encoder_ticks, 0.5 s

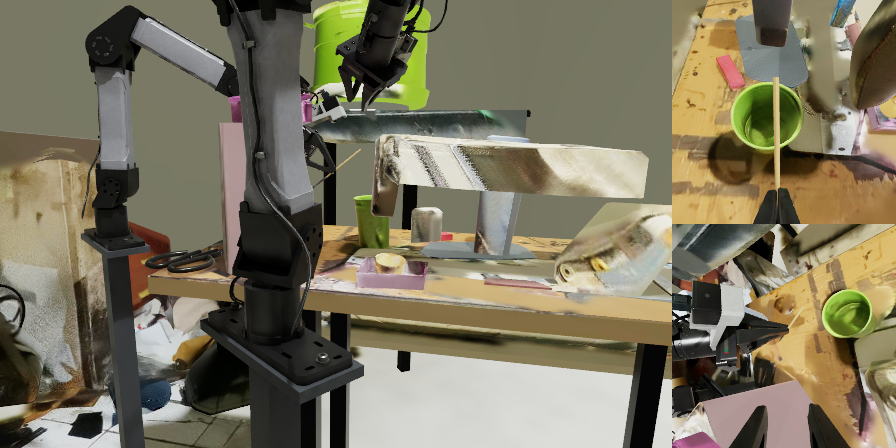R joints 19 84 90 -61 -30 14, 309 -111 284, 30 65 -70, 34 -76 -56, 28. L joints -36 92 63 -12 16 7, 341 11 157, 43 -65 -63, -79 -61 8, 2. Camera -265 -733 238, 63 75 -20, 77 -64 1
2263,3000,3075,1354,1704,2212,28,1641,3093,2767,1917,2236,2125,2

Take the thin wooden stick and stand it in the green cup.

2309,3110,3175,1356,1769,2303,27,1646,3077,2724,2087,2312,2151,0
